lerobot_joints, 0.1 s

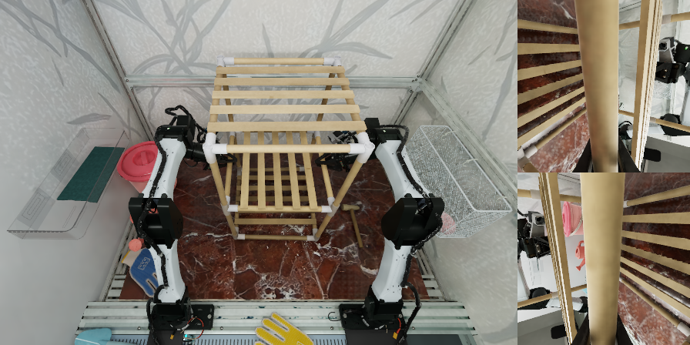R joints 1 118 120 -77 -60 10, 427 -154 274, 13 87 -48, 8 -49 -87, 16. L joints -2 120 125 -79 59 -10, 429 149 279, 12 -87 -49, -8 -50 86, 17. Camera -120 64 893, 63 -1 -78, 0 -100 1
{"right_j1.pos": 0.9, "right_j2.pos": 118.0, "right_j3.pos": 120.4, "right_j4.pos": -76.6, "right_j5.pos": -59.7, "right_j6.pos": 9.7, "right_grip.pos": 17, "left_j1.pos": -1.6, "left_j2.pos": 120.0, "left_j3.pos": 124.5, "left_j4.pos": -79.0, "left_j5.pos": 59.2, "left_j6.pos": -10.1, "left_grip.pos": 18}

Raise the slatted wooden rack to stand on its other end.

{"right_j1.pos": 0.4, "right_j2.pos": 117.9, "right_j3.pos": 119.6, "right_j4.pos": -78.3, "right_j5.pos": -61.4, "right_j6.pos": 8.5, "right_grip.pos": 0, "left_j1.pos": -0.8, "left_j2.pos": 119.9, "left_j3.pos": 124.3, "left_j4.pos": -81.7, "left_j5.pos": 61.1, "left_j6.pos": -8.5, "left_grip.pos": 0}
